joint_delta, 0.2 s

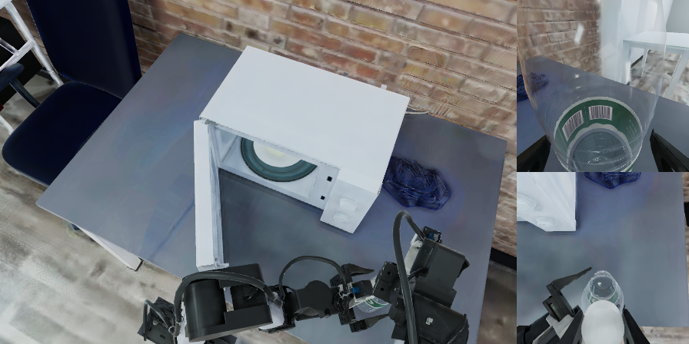R joints -1 67 75 -69 0 0, 267 -181 254, 49 0 -87, 0 -100 0, 33. L joints -53 106 28 69 2 1, 264 -175 121, 57 -81 -15, -82 -58 -1, 92. Camera 2 -6 971, 44 21 -87, 43 -90 0

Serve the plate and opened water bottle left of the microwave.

R500500500500500500467 L496511510501487490500
